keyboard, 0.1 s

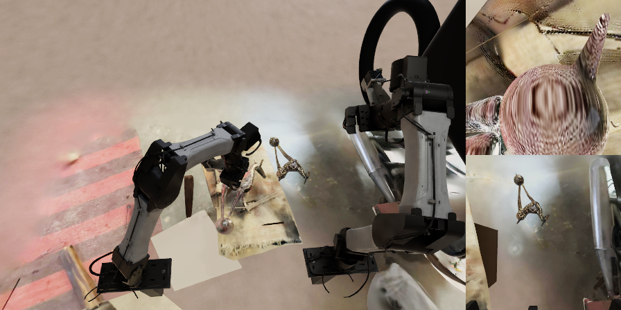R 348 581 492, -3 87 50, 100 -1 8, 95. L 9 855 462, 9 99 -8, 39 4 92, 49. Camera 1196, 0 83 56, 100 0 0

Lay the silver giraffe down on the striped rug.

L> a7 r3 x42
